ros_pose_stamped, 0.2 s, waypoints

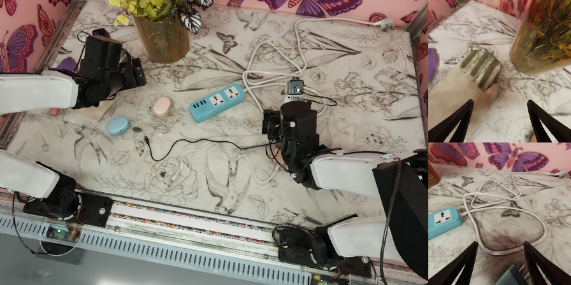R 321 -182 60, 86 9 -50, 13 -99 5, 78. L 360 262 69, 73 12 -68, 31 -94 16, 90. Camera -102 -69 700, 43 7 -90, 17 -98 0
right_pose: {position: {x: 0.3213, y: -0.1825, z: 0.0602}, orientation: {x: -0.863, y: -0.071, z: -0.500, w: 0.009}}
right_gripper: {position: 0.0777}
left_pose: {position: {x: 0.3602, y: 0.2623, z: 0.0689}, orientation: {x: 0.898, y: 0.175, z: 0.403, w: 0.011}}
left_gripper: {position: 0.0905}

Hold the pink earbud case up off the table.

right_pose: {position: {x: 0.3084, y: -0.1500, z: 0.0654}, orientation: {x: -0.862, y: -0.080, z: -0.500, w: 0.018}}
right_gripper: {position: 0.0601}
left_pose: {position: {x: 0.3544, y: 0.2557, z: 0.0719}, orientation: {x: 0.905, y: 0.244, z: 0.348, w: 0.018}}
left_gripper: {position: 0.0898}
